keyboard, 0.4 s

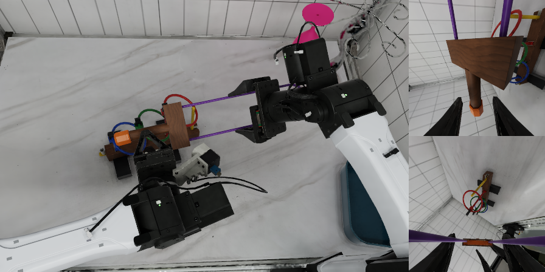R 106 580 329, -62 74 28, 23 51 -83, 73. L -69 575 251, -30 27 92, 5 96 -27, 47. Camera 849, 6 90 42, 100 -6 0

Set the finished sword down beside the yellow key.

R> a1 f1 w1 x12 L> a3 f3 w12
